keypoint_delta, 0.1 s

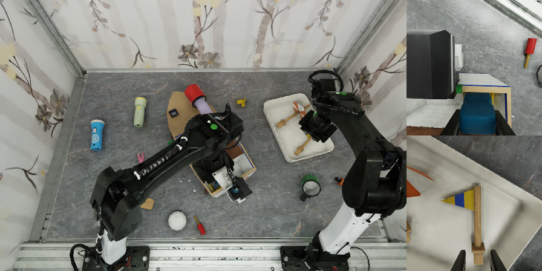R 384 779 392, 17 98 11, 69 -4 -72, 26. L 44 721 215, 16 96 -22, -87 3 -50, 39. Camera 858, 0 89 45, 100 0 0

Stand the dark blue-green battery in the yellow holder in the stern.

R500500500497500503503500496 L502517502531499517463502478
